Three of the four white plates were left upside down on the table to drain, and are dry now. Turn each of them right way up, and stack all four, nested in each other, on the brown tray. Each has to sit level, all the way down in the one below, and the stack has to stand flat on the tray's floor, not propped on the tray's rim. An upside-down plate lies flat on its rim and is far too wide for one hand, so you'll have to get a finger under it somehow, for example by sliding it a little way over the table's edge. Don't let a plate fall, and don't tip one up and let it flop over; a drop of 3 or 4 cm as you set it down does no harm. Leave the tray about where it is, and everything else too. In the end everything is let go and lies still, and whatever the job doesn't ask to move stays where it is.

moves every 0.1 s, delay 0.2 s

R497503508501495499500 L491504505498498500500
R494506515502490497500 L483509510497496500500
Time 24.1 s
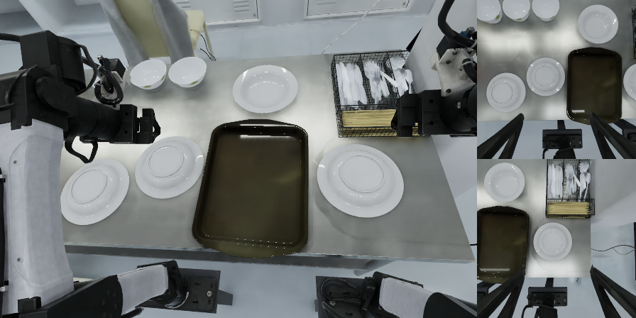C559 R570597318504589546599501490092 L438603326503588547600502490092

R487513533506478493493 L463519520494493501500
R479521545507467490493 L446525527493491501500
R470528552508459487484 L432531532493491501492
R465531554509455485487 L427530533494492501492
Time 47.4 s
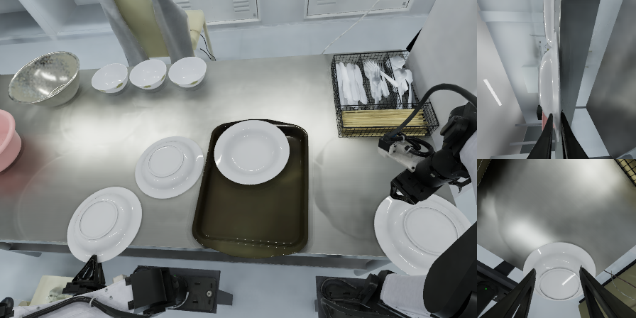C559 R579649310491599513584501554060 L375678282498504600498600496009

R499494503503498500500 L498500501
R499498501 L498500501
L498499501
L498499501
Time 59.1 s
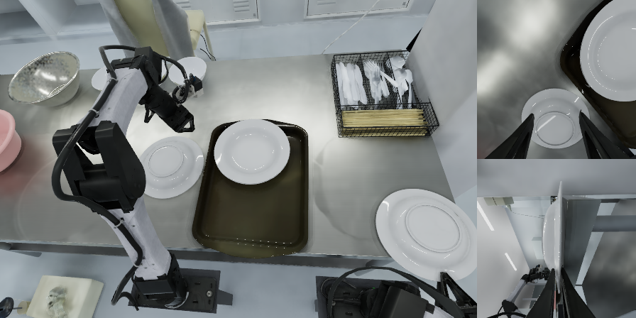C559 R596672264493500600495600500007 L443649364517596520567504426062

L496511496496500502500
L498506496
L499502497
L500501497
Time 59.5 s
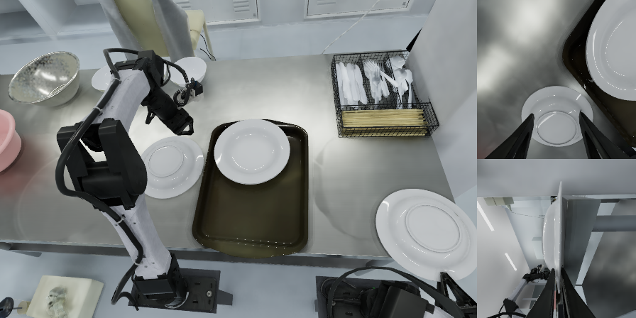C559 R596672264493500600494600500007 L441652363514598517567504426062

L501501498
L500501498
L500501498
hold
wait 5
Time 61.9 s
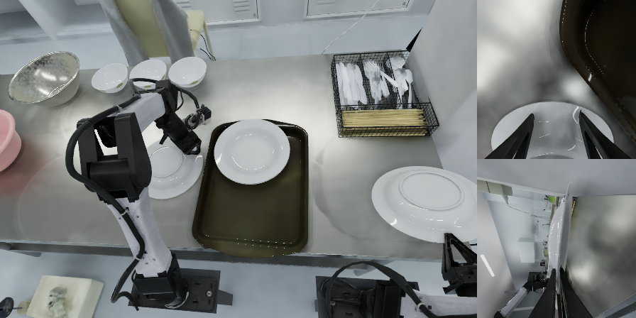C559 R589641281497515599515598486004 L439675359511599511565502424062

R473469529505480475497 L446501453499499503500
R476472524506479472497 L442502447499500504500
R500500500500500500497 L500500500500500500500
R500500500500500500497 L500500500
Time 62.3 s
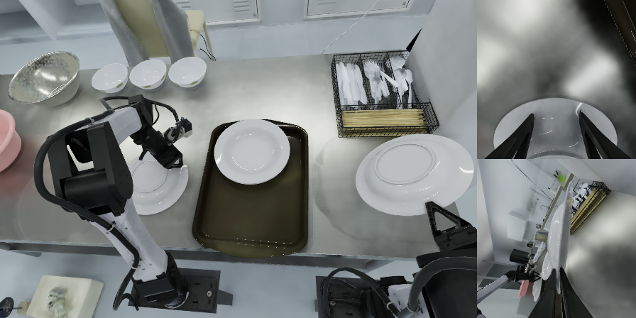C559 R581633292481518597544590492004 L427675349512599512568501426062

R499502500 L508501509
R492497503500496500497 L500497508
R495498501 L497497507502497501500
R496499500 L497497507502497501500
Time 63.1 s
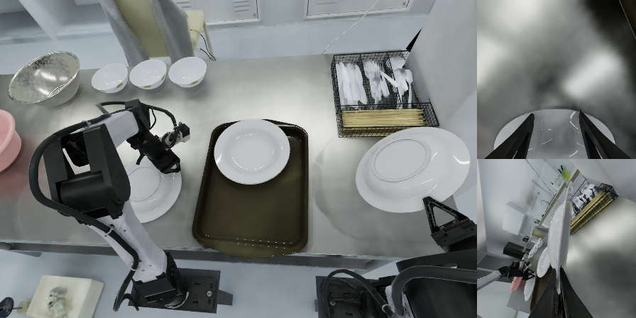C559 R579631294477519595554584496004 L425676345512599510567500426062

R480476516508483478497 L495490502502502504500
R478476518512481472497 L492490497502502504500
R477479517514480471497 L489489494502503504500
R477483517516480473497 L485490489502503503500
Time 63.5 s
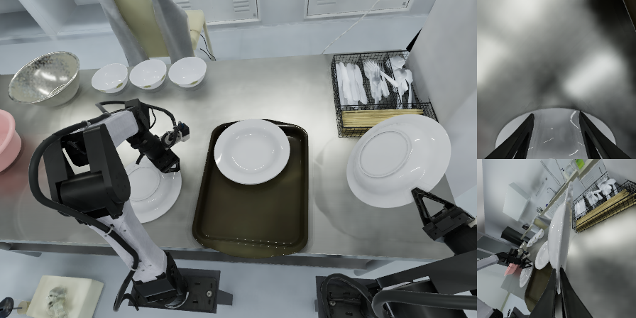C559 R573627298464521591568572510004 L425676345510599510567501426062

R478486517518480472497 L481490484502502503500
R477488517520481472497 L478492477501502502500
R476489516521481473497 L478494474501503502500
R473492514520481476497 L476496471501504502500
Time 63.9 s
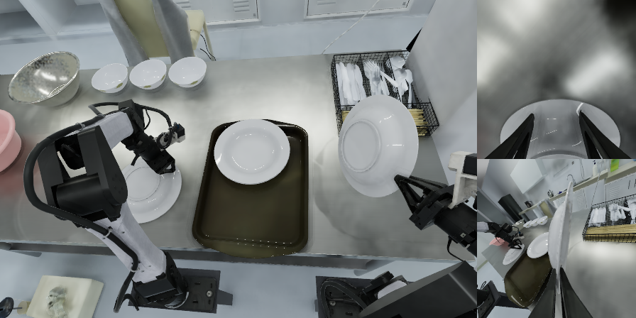C559 R566624305450523584583541538004 L421674344509599512568502426062

R472498513518480479497 L474497469500504502500
R470503513518481479497 L473498467500504502500
R470507514519481477497 L472498466500504502500
R468510513519482477497 L473499465499504502500
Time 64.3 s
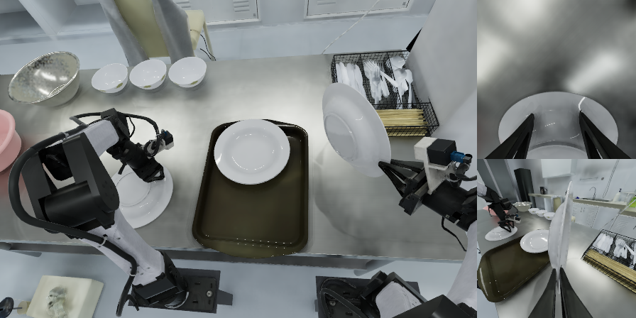C559 R559621311439522576578499563004 L413674337509599513568503427062

R468512514520483476497 L474500465499505502500
R467514515521485475497 L475500465499505502500
R466515517522487475497 L477499465499505501500
R465517519523489475497 L479499467499505501500
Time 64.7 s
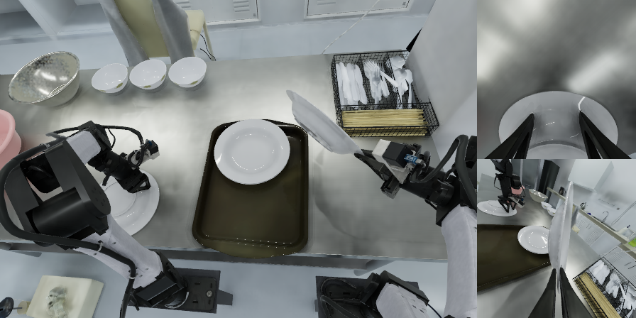C559 R548621318428522566556461573004 L403674329508599513569504428062

R465520520523491475497 L482499470499505501500
R465524522522494476497 L486499474499505501500
R465525523523496476497 L490499476499505501500
R466526522522498477497 L495499480498505501500
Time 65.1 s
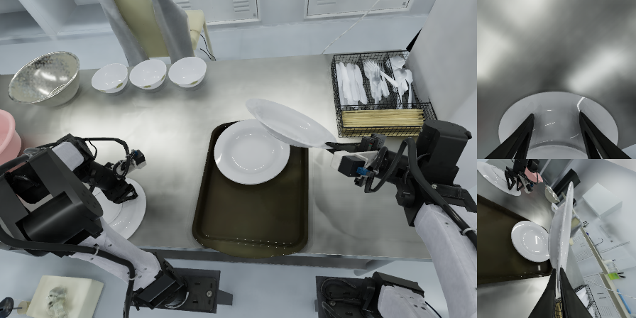C559 R534622324422522559527427563004 L394674322508599514569505427062

R468527522521500478497 L498498484498504501500
R470529521520502479497 L503494489498503501500
R472530520520503480497 L506490493499503501500
R476532518518505481497 L509477497
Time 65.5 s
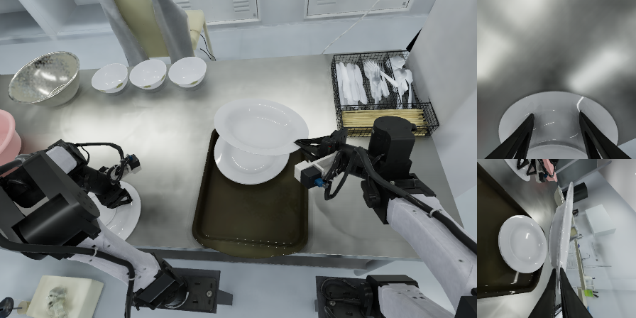C559 R521626329420523556507411546004 L391674320508599514567505426062

R480533517516506482497 L510464502
R489537515512507486497 L506449506504501501500
R497540514508507489497 L501440510507501501500
R504543511503507492497 L500448508508500500500
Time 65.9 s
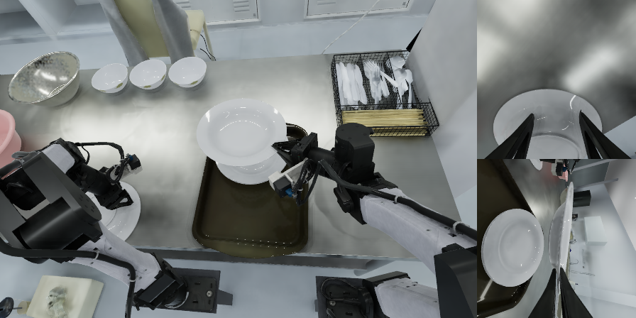C559 R508633333421524557489404525004 L395669317511599509566499425062

R506542509501507493497 L500458507509501499500
R506534506500506495497 L502474504507501499500
R506527505500505496497 L501483503506501500500
R506518505500505496497 L501487502505501500500
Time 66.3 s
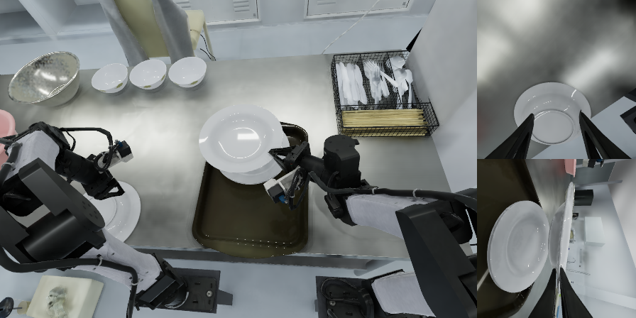C559 R506644335424525560484403520004 L395655319512598512566501425062

R506512505500505496497 L501488501505501500500
R506508505501505497497 L500488501505501501500
R505507505501505497497 L500488501504502501500
R505508504501505497497 L501490501504502501500
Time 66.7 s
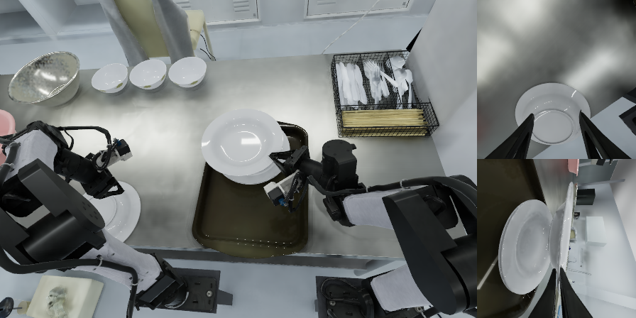C559 R506648335424526560484404521004 L395655319513598514567502426062

R505508504500505497497 L500494501
R505507504500504497497 L500497501
R503504504500502498497
R502502502
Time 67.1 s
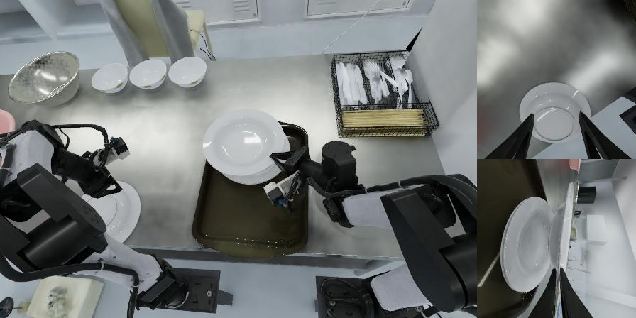C559 R507649335426526561483404521004 L395652319512598517566505425062

hold
hold
hold
hold
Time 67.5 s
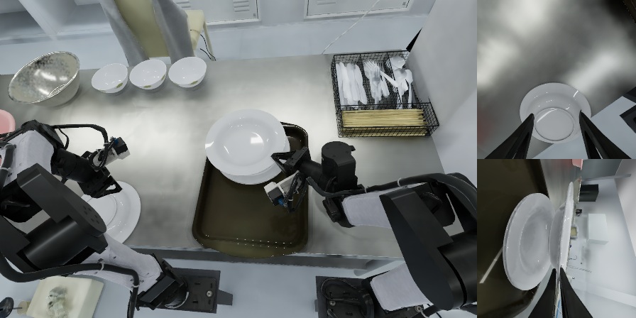C559 R508650335427528563482404521004 L395652320513598517565505425062

hold
R500498501
R500498501
R502501502501500500497 L500501497498495497500
R504504503 L500501494498490495500
R507512504501501499497 L500502489495478489500
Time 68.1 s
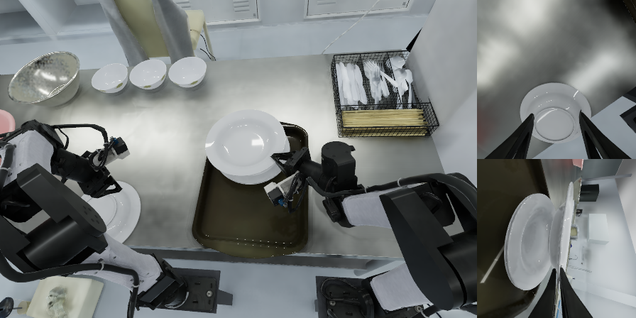C559 R508650335427528563481404522004 L395652320513598517565505425062

R511518505 L501503484493467484500
R510523502 L501504483492459480500
R507526498 L502506482490454477500
R503523495 L503506483489452475507
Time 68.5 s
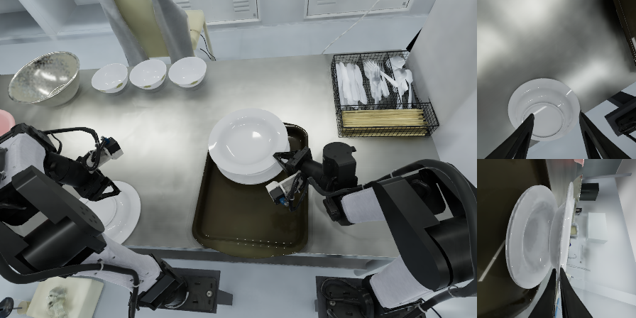C559 R509652337428527564481404520004 L396650316517597516576497435062

R502518495 L503507484488452474507
R502511495499499499514 L503506486487452474506
R502506496499500500512 L502506487486452473500
R502504496499500500508 L502506487486452473500
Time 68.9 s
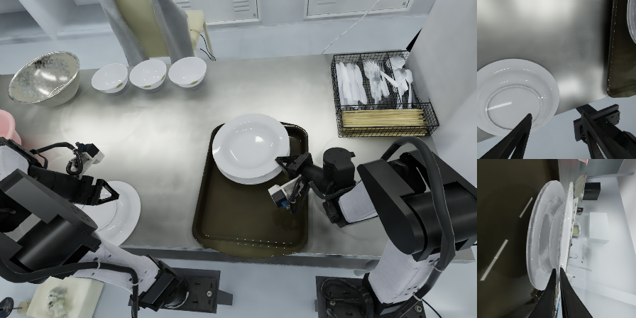C559 R510659338429528564481404520005 L398649309532593517594471483069

R502506496 L501506487485452473500
R503507495 L501505487485453472500
R503507494 L502507487484453470500
R508506491 L501508487484453469505
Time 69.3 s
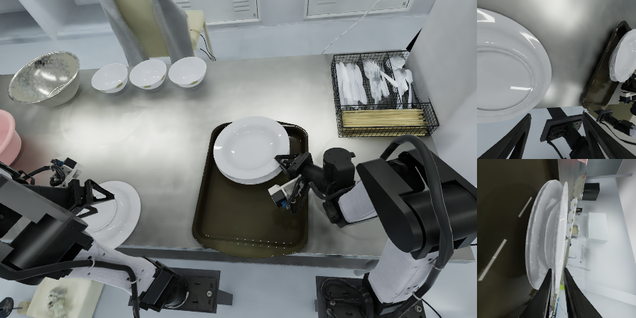C559 R510659338428527564481404519015 L399646305544587524581451531071

R512503490 L502508487484454468505
R521501484499500500506 L503508487484454467500
R525496480501499500506 L504509486484455465500
R528488476502498500514 L504510486484455463500
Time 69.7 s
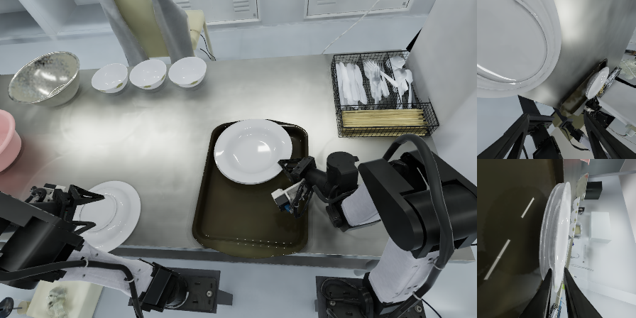C559 R513661335429530564481405523016 L396644303550579535544442568075

R527484473502497499512 L503511486485456462500
R524472480500499501506 L503510486485456462500
R522463489499502503500 L503509486486457461500
R523453505492510509505 L502509485487457459500
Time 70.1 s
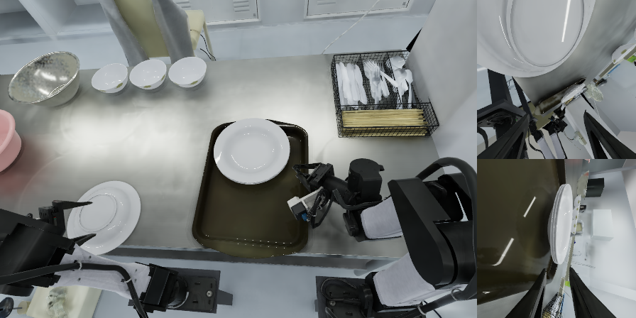C559 R523659328431532565481405526031 L392644300552570549492447584075

R526448519486517513505 L502510485488458458500
R530444528479525517514 L501510485489458457500
R535445528474531520512 L501509486489459456500
R538449523472536520518 L501509486491460455500
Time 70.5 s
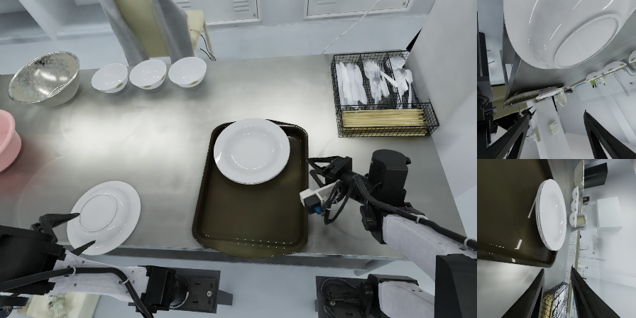C559 R531647327435536567492409540038 L387644295548561563443467575075

R540451520471539520513 L501510486492460453500
R541453513471542520517 L500511487494461452500
R543453509472544520512 L500511487495462451500
R544453503474545519517 L500512488497463450500
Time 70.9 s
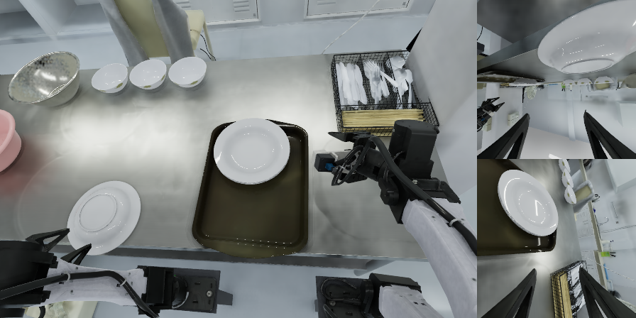C559 R541633331451549572525429566062 L382645289538552576411499545075

R544453500475546519512 L500512488498464449500
R542455495476547518515 L500514489500465448500
R542458492477548518510 L500515489502466447500
R541462488477550517505 L500517490503468447500
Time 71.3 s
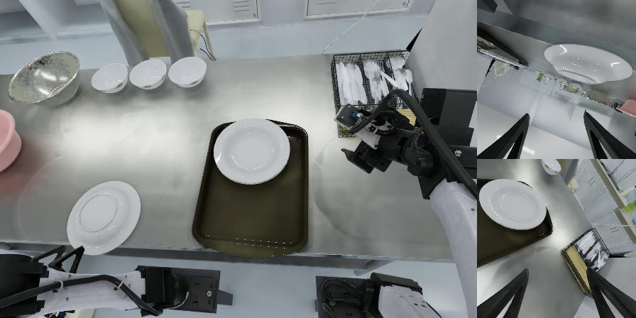C559 R551619329470565570565460565083 L377647283526544586408537509075

R541463486478551516500 L500518491504470448500
R539465484481550514500 L500518493506472449500
R538467483483550512500 L501518494507474450500
R531474486487541509500 L502519496508476453500
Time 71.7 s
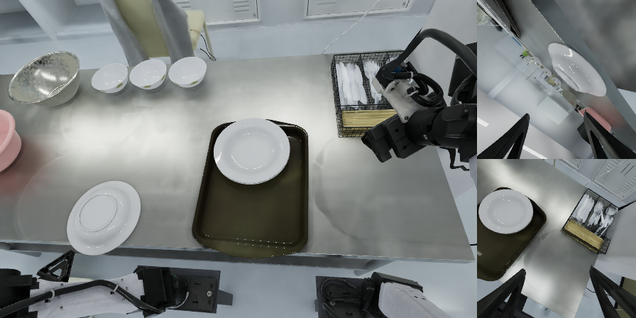C559 R560608324486579560591486540090 L374651277515536592429569484075

R525480491491533505500 L502520497509478455500
R517489495496522503500 L503524499511483460500
R512494497498514501500 L503528501513487466500
R508496497499508499500 L504534505514492475500
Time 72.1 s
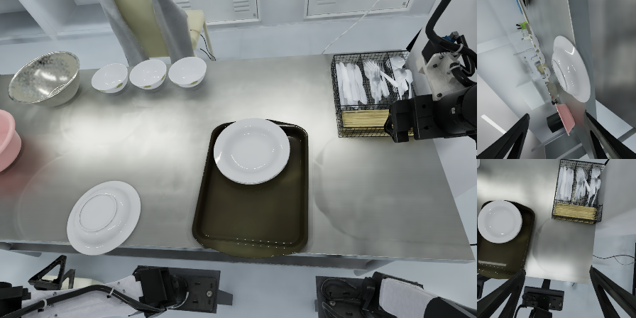C559 R567598319499588548600501502090 L372657273504529596465590474075

R506496498500506499500 L503537508514495483500
R505497498500504499500 L503532508511497489500
R505497498500504499500 L503525507508498495500
R504497499500503499500 L503514505505499498500
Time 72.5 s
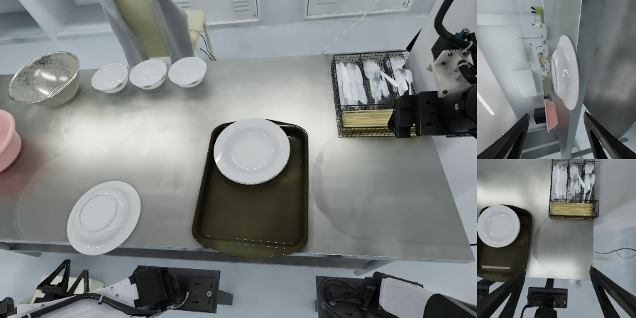C559 R569598319501588547600502493090 L372666273500518598493598482075

R503498499 L504509505504500498500
R502499499 L505507504503501497500
L506506504503501495500
L507506505503501494500
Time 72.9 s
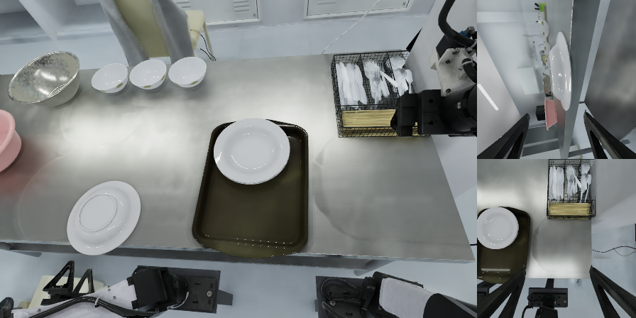C559 R570597318503588547599502490090 L371671274498513599493599487075

L507506505503501494500
L506505504502501495500
L505503503501501497500
L504501502
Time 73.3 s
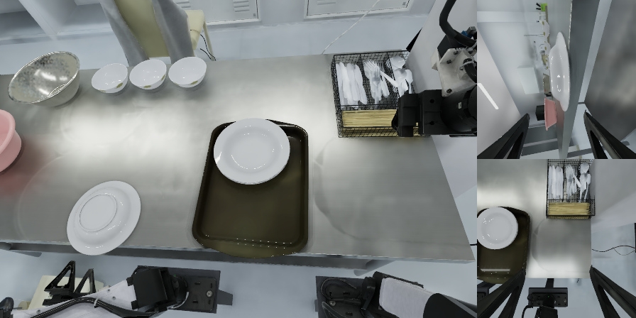C559 R570597318504588547599501490090 L372672274498512599495599488075

L504501502
L504501502
L503501502
L502500502
L502500501
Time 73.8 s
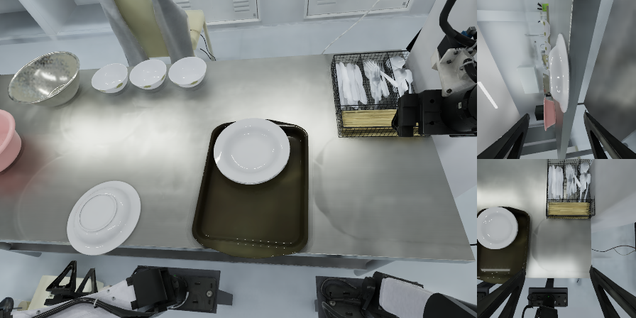C559 R570597318504588547599502490090 L372672274498511599496599489075

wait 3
L501502502501500499500
L501504503
L501509507503500500487
L500513510504500501487
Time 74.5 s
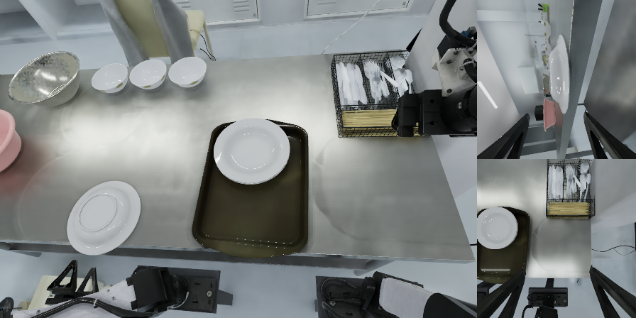C559 R570597318504588547599502490090 L373673275498511599497599489075

L498513513505499502469
L495510514504498504475
L492505516502497505483
L491501517501497505494
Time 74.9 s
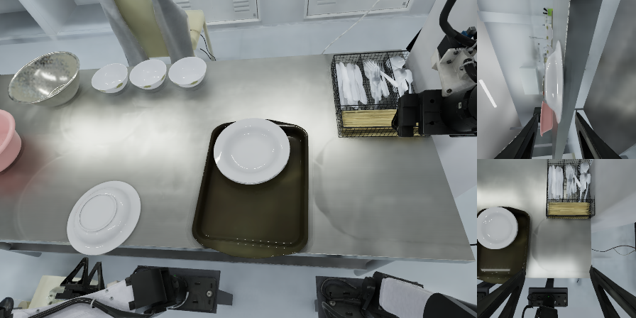C559 R570597318504588547599502490090 L375676278502507600501600493050

L492500517500496504500
L492499515500496503500
L491497509501496502500
L490495504500496502500
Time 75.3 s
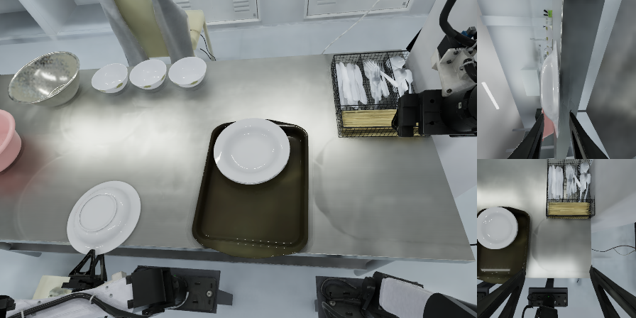C559 R570597318504588547599502490090 L375679285503505600499600495033

L491496500500496502467
L492496499500496502467
L493496499500497502490
L493498499499497502492
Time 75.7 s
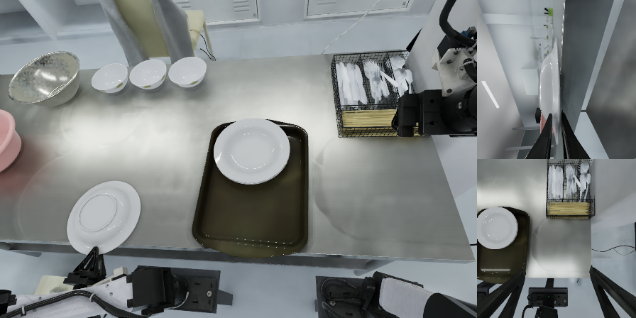C559 R570597318504588547599502490090 L375678287502504600499600496010

L493498499499497501492
L494498499500497501492
L494498499
L494498499
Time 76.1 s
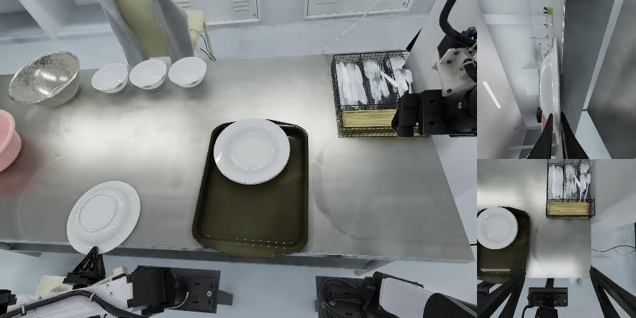C559 R570597318504588547599502490090 L375678287501504600498600496009

L494498499
L494498499
L494498499
L494498499
L494498499
L495498499
L495491499
L495485500499498500492
L498469502
L501456503498499500493
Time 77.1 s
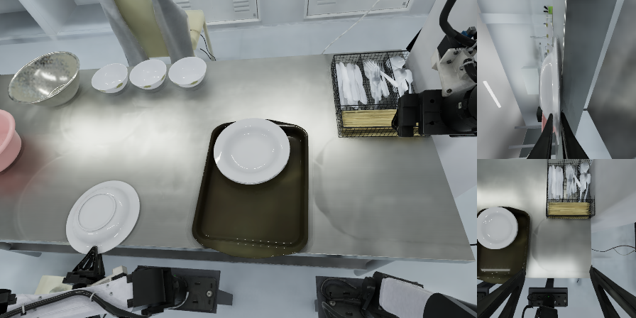C559 R570597318504588547599502490090 L374677287500504600498600496009

L506448505497499500493
L511446506496500500495
L518446512496503503500
L523446519497506506500
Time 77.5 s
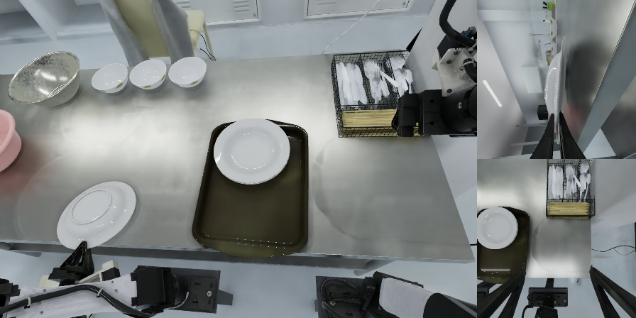C559 R570597318504588547599502490090 L374664288497507600496600493005

L529447530497511515500
L531448536497514525500
L532453537499517532498
L531458535501517535498
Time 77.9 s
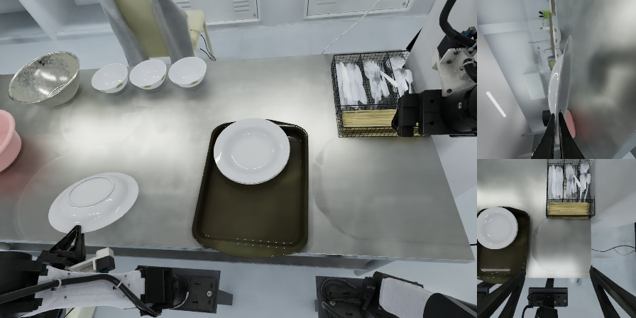C559 R570597318504588547599502490090 L381646295505511599483598490004

L531467532503518538498
L530471530505518541498
L529476527507518541498
L529479525509518540498
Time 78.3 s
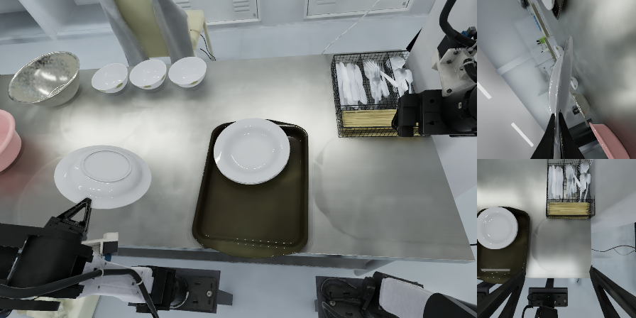C559 R570597318504588547599502490090 L392632308522516596447585498004

L530483524512519539498
L531486524513520539498
L532490523516520539498
L532492521517520538498
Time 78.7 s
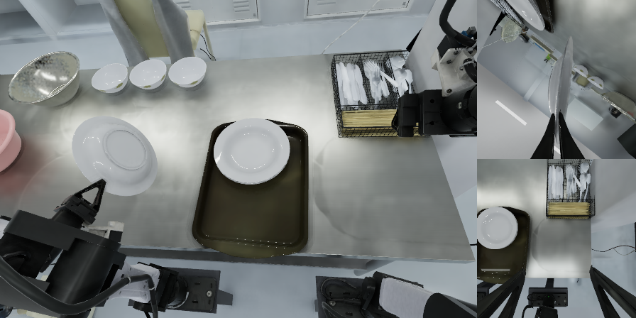C559 R570597318504588547599502490090 L402625317536521591419555520004

L534494520519521535498
L534496519520522535498
L535498518522522535498
L535499517523522535498
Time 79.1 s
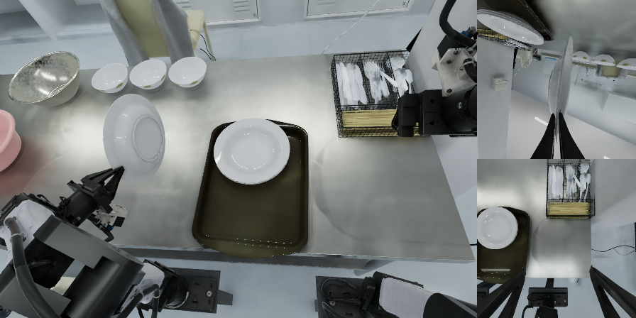C559 R570597318504588547599502490090 L414622325549522585413514546004

L537501516524522534498
L537503515524523533498
L538505513525522532498
L538507514527522533498
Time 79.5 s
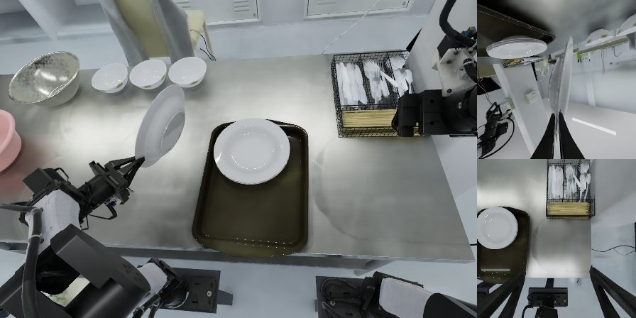C559 R570597318504588547599502490090 L428622332561522576430472565004

L539509513527521533498
L540509512527521532498
L539511512527519531498
L537511512528518531498
